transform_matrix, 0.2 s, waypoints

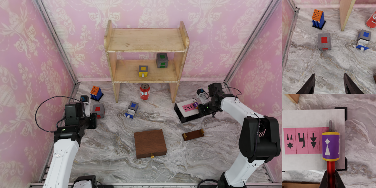R 406 -282 86, 36 11 -93, 30 -95 0, 12. L 298 323 203, 71 0 -70, 0 -100 0, 50. Camera -119 70 883, 64 1 -77, 0 -100 -1
right matrix: 0.885 0.300 0.356 0.406 0.279 -0.954 0.110 -0.282 0.372 0.002 -0.928 0.086; gripper: 0.012
left matrix: 0.701 -0.005 0.713 0.298 -0.004 -1.000 -0.003 0.323 0.713 0.000 -0.701 0.203; gripper: 0.050

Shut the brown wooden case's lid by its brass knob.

right matrix: 0.881 0.314 0.355 0.404 0.292 -0.949 0.116 -0.282 0.373 0.002 -0.928 0.111; gripper: 0.000
left matrix: 0.702 -0.006 0.712 0.298 -0.005 -1.000 -0.004 0.323 0.712 -0.001 -0.702 0.203
